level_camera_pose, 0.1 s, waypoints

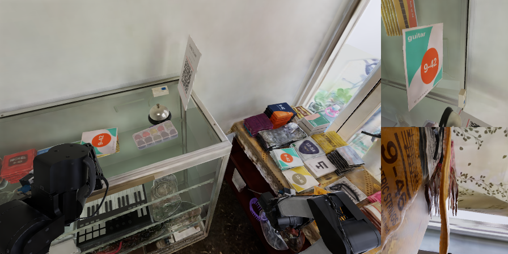R 492 776 270, 97 15 18, 14 -99 7, 6. L -259 406 289, -25 41 88, -10 -91 40, 44. Camera 862, 0 73 69, 100 0 0
R623694318597515518514401507006 L435601322475541588490409540044

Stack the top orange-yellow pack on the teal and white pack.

R622693318597515520514401504000 L435601322476541588490409540044
